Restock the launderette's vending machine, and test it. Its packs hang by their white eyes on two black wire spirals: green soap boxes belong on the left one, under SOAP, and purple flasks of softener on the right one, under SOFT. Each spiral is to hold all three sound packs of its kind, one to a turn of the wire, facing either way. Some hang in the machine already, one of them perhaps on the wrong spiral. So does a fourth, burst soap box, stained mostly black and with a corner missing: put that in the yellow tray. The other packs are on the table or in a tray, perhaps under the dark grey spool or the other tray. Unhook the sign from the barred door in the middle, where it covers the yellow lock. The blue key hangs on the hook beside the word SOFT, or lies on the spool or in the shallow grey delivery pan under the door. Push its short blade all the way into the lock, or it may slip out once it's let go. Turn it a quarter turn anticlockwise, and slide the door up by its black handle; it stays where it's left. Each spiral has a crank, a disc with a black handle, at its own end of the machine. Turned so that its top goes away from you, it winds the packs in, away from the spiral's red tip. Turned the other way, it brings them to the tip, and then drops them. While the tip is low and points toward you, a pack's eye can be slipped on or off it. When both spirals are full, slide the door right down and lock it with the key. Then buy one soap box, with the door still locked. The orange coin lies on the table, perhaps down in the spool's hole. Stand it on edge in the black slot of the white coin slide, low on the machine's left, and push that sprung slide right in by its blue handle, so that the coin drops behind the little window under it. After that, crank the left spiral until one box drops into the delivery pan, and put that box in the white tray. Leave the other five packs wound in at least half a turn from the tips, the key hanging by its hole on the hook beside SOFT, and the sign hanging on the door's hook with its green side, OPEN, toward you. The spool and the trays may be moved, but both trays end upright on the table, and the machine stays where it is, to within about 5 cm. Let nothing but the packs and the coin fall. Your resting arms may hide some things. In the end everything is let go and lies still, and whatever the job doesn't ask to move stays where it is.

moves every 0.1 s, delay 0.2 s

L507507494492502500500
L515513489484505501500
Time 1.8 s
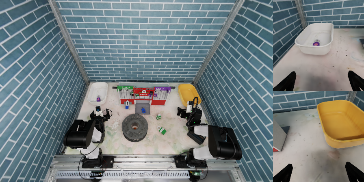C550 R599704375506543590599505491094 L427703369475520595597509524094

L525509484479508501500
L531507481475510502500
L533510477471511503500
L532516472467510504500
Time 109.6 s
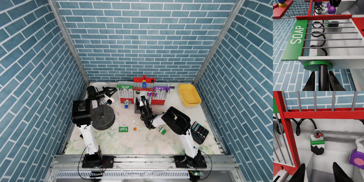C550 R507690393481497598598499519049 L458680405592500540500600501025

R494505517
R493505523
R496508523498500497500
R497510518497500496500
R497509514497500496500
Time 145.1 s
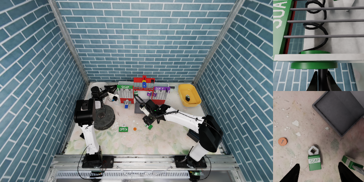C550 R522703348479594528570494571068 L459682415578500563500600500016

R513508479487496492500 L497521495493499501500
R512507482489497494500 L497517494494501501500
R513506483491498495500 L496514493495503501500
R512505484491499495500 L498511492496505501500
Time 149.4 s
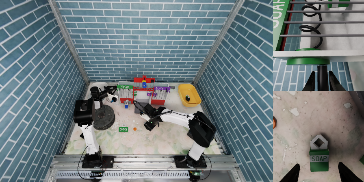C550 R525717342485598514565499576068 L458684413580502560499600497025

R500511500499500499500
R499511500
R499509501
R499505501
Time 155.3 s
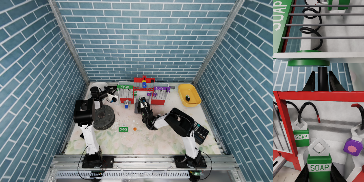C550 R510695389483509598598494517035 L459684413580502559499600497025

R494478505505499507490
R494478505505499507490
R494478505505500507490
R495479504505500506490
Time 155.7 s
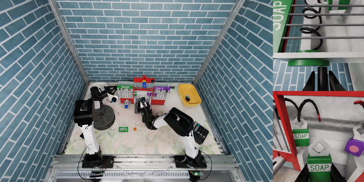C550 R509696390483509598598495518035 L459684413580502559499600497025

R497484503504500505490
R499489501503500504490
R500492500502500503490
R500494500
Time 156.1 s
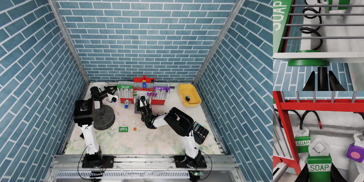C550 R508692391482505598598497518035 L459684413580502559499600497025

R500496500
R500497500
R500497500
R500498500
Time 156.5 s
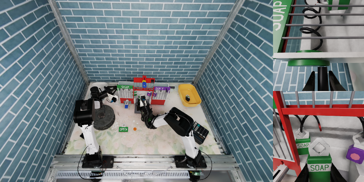C550 R508691391482504598598499518035 L459684413580502559499600497025

R500498500
R500498500
R500498500
R500498500
R500498500
hold
R500498500
R500498500
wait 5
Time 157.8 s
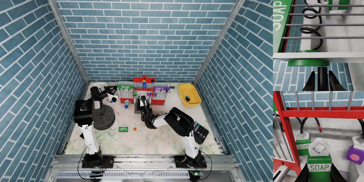C550 R508690391482504598598499518035 L459684413580502559499600497025

hold
R497502508
R494503516499499499490
R493504523
R493513525498499497490
R495523521496499495490
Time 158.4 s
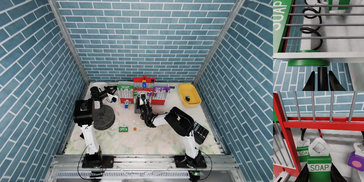C550 R507684395482499598598503518035 L459684413580502559499600497025

R496531517495499494490
R498528510495499494490
R498526505496500494490
R498527502496499494490 L500500500500500500486
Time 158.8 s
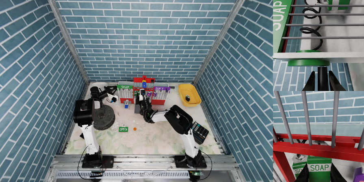C550 R506683401483498598598503517035 L459684413580502559499600497025

R497527500496499495490 L500500500500500500486
R497527500495499495490 L500500500500500500492
R498527500495500495490
R498524500496500495490
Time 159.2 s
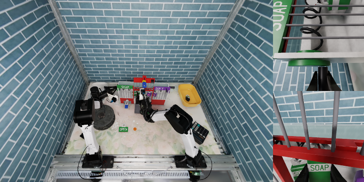C550 R506684402482499598598503518035 L459683413580502559499600497016

R499515500498500497490
R499505500 L500501500500500500506
R499498499
R499496499 L500508491499504500500
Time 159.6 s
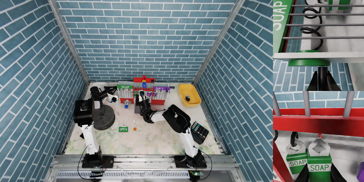C550 R506691402482504598598499518035 L459683413580502559499600497016

R500497500 L500514483497507500500
R500496500 L501514483497507500500
R500497500 L501507480499512499500
R500497500 L501500481501515500500
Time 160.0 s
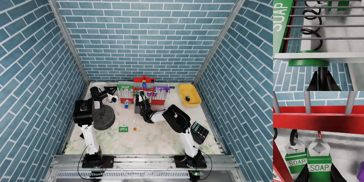C550 R506691402482504598598499518035 L459684411581502558499600497016

R500497500 L501498482501515500500
R500497500 L502495483503515500500
R500497500 L502493485503515500500
R501497500 L501494487503513500500
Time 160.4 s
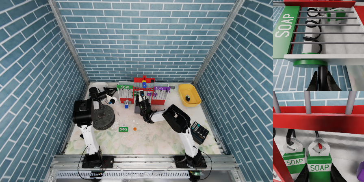C550 R506691402482504598598499518035 L459683408586502551500600497016

R500497500 L501492489503512500500
R500498500 L501491491503511500500
L501490492504511500500
L501495494503507500500
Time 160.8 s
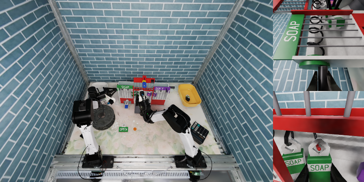C550 R506690402482503598598499518035 L459682406589501545500600498016

L501500497502504500500
L501503499501501500500
L501503499
L501503499
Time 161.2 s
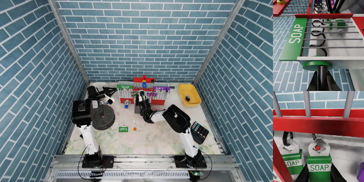C550 R506690402482503598598499518035 L459681405591500542500600499016

L501503499
L501503499
L500503499
L500503499
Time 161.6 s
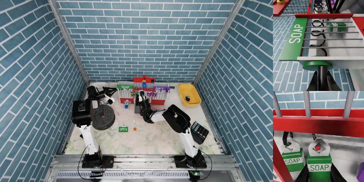C550 R506690402482503598598499518035 L459681405591500542500600499016

L500503499
L501504500
L501505500
L500505500
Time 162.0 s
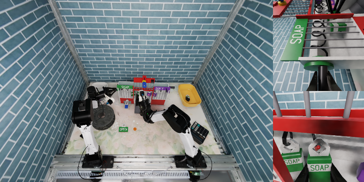C550 R506690402482503598598499518035 L459680405591500542500600501016

L500505500
L500504500
L500504500
L500504500
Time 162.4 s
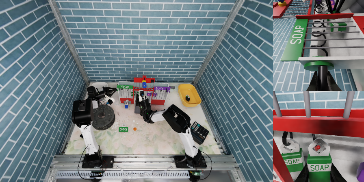C550 R506690402482503598598499518035 L459680405591499542500600502016

L500504500
L500504500
L500504500
L500504500
L501503499
L500503499
L500502499
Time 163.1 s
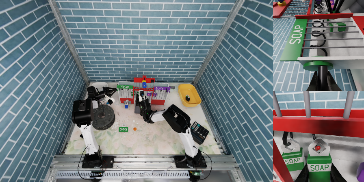C550 R506690402482503598598499518035 L459681405591499542500600501016

L500502499
L501502499
L501502499
L500502499
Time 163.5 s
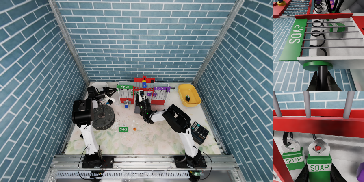C550 R506690402482503598598499518035 L459681405591500542500600501016

R500500500500500500514
R500500500500500500513
R500500500500500500512 L501502499
hold
L500502499
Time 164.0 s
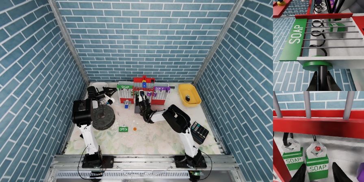C550 R506690402482503598598500518047 L459681405591500542500600501016

hold
hold
L501502499
L501502499
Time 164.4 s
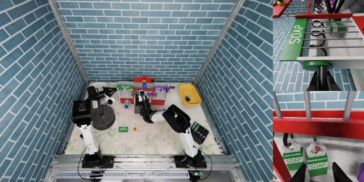C550 R506690402482503598598500518047 L459681405591500542500600501016

hold
R504496487
R507492474500501500500
R513491461498500499521
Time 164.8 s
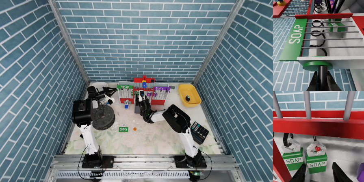C550 R506690402482503598598500518047 L459681405591500542500600501016

R513489454498499499521
R514491457497499499512
R521498461494498498500
R527506463491497497500
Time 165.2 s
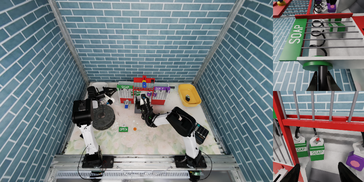C550 R509686389480504598598498520068 L459681405591500542500600501016

R526512469490497496500
R526516469488496495500 L500491499501504500500
R526521467487495494500 L501480498502508500500
R524523469487495493500 L501476498503509500500
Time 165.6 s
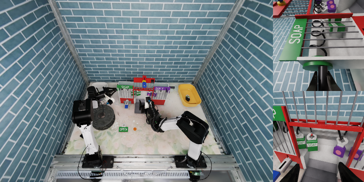C550 R517683380478508597598499522068 L459681405591500542500600501016

R525523469486495493500 L501465498505511501500
R527525468485494493500 L502455498508512501500
R525527471486495493500 L501456499508510500500
R527529470485495492500 L501462503508504500500
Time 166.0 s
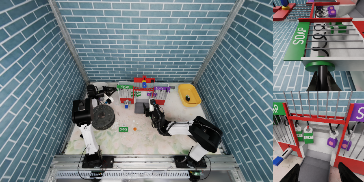C550 R524683370474517595596499527068 L459677405595500532500600500016

R530532470483495492500 L501469503507501500500
R527532475484497492500 L501469502507500500500
R529531474484497492500 L501470508508496500500
R529534473483496492500 L500472513509492500500
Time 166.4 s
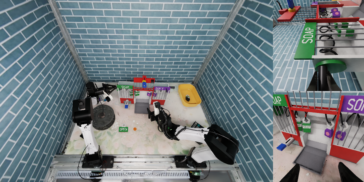C550 R531683362470525592595499532068 L459674406595499531501600501016

R535537470484496492500 L499480519508485500500
R534536471485496493500 L499488524507479500500
R528539478488496495500 L498501529504472500500
R524542483490496496500 L498515532499466499500
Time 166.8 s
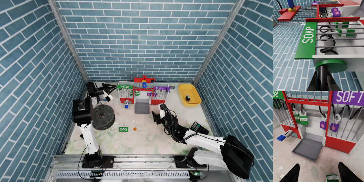C550 R540685356467532589594500534068 L459674407595499532500600503016

R519545490493497496500 L497523534496465499500
R514541494497497498500 L497531533493466499500
R512540497498497498500 L497539526489471499500
R512540497497498497500 L497541516487478499500
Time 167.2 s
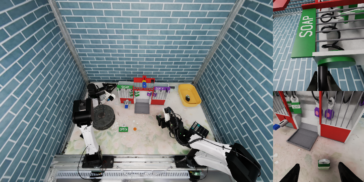C550 R547695353468538587594500535068 L459673413584496554499600509016

R510533496498498497500 L497537508489486500500
R505519496 L497529502492491501500
R502510497 L498522503494491501500
R501506498 L498523500494494501500
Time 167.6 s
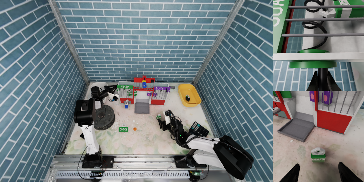C550 R550705353468541585593499536068 L459682415577501564500600499016

R503509496 L498523497493496501500
R504512495497500498500 L498517496494500500500
R505513495496500497500 L498514494495503500500
R504512495496500498500 L498511493495505500500
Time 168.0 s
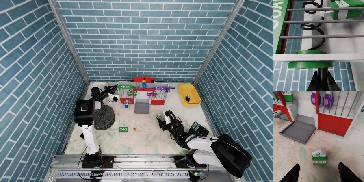C550 R549703353467538586593499536068 L459683414577500564500600500016

R503510496497500498500 L500508492496506500500
R502508497498500498500 L501507494497505500500
R501505498 L501503498498503500500
L501500501499502500500
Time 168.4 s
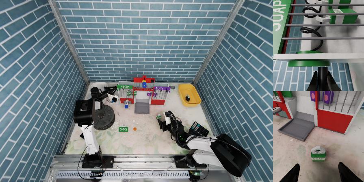C550 R550706352467541585593499536068 L459684413579502561500600498016

L501498503500501500500
L501498503
L500498503
L499498504
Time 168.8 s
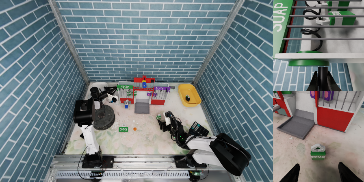C550 R550707352467541585593498537068 L459684412580502559500600497016

L499498504
L499498503
L499499503
L499499502
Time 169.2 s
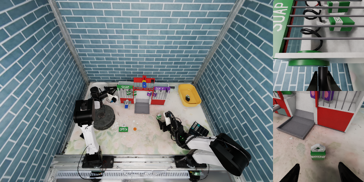C550 R550707352467541585593498537068 L459684413581502559500600497016

L498499502
L498499502
L499499502
L499499502
L499499501
L499499501
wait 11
R498498505503500502500 L499499501500499500514
R495496510506500504500 L499499501500499500509
R493500513507500504500 L500499499500500500505
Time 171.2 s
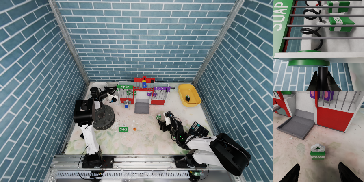C550 R550707352467541585593498536068 L458684413580502560499600497020

R493500513507500505500 L502497496
R493498514508501505500 L502496496501503500500
R493495514509501506500 L502497496501503500500
R494496515509501505500 L503497496501503500500
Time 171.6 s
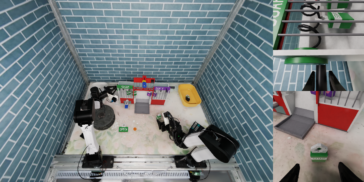C550 R549711355467540586593498537069 L458684414579502561499600497025

R494495515509501505500 L503497496500503499500
R495491513508501505500 L503497496
R495489513507501505500 L502497497
R495490512507501504500 L502497497
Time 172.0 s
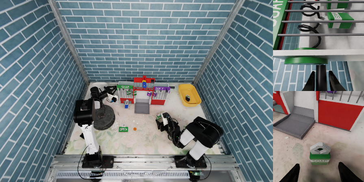C550 R548715356467538587593498536069 L458684414579502561499600497025

R496496511505501503500 L501497498
R497500510503501502500 L501497499
R496499510503501502500 L500497499
R496496511503501502500 L500497500
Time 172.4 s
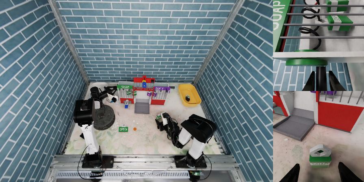C550 R547716357467536587593498536069 L459684413581502559500600497025

R497496509503501502500 L500497500
R498495508503501502500 L500497500
R499496507503501501500 L500498500
R499496506 L499498500
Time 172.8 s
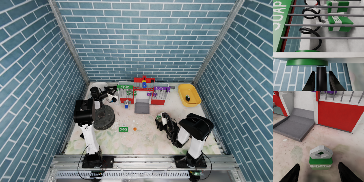C550 R547716358467535588593498536069 L459684413581502559500600496025

R499495506
R499496505
R499497504501500501460
R499499502500500501460
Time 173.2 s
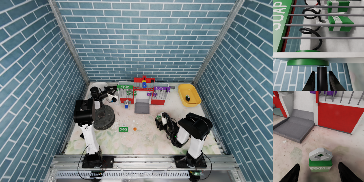C550 R547715360467533589594498535069 L459684413581502559500600497025

R499500500500500500460
R499501499499499500465
R499501499499499500465
R499501499499500500465
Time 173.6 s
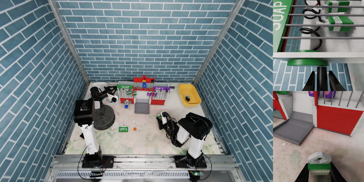C550 R547715360468532589594498535035 L459684413581502559500600497025

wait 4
R503493497497500498490
R506486496494501495490
R495468503498503497490
R484460511502504498490
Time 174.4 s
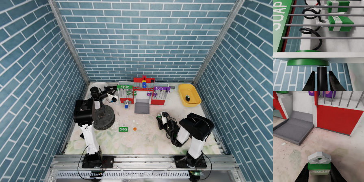C550 R547712360468533589594498535035 L459684413581502559500600497025

R474475517503505498490
R472489518504506498490
R472496520505508499490
R482498515505508500490
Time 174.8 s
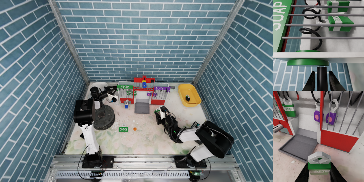C550 R539698365469526591594497533035 L459684413581502559500600497025

R480485519509508503490
R476477522512508506490
R468474526514508506490
R475478519512506506490
